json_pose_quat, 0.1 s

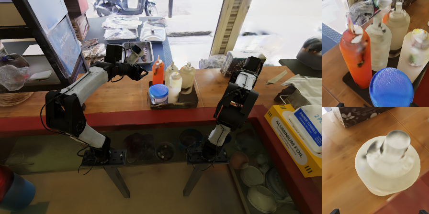R 336 -479 197, 62 -39 -68, -53 -85 0, 76. L 351 66 277, 57 -67 -48, -76 -65 0, 62. Camera -342 -4 796, 65 -3 -76, -3 -100 1
{"right": {"position": [0.336, -0.479, 0.197], "rotation": [0.110, 0.881, -0.254, 0.385], "gripper": 0.076}, "left": {"position": [0.351, 0.066, 0.277], "rotation": [0.214, 0.780, -0.360, 0.465], "gripper": 0.062}}

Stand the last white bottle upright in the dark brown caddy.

{"right": {"position": [0.348, -0.495, 0.235], "rotation": [0.137, 0.848, -0.260, 0.442]}, "left": {"position": [0.351, 0.066, 0.278]}}
